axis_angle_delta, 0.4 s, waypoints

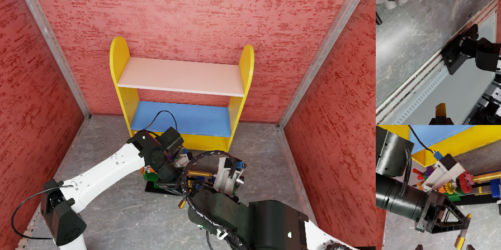R 162 -75 383, 73 34 -60, -3 -85 -52, 37. L 201 -35 240, -34 -59 -73, -28 -68 68, 9. Camera -60 -33 882, 66 0 -75, 4 -100 3

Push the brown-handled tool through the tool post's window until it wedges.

right position: 0.0 -0.1 0.5; rotation: 0.85 -0.46 -0.26 1.4; gripper: 3.6
left position: 1.8 -1.0 6.8; rotation: -0.28 0.38 0.88 23.8; gripper: 0.0
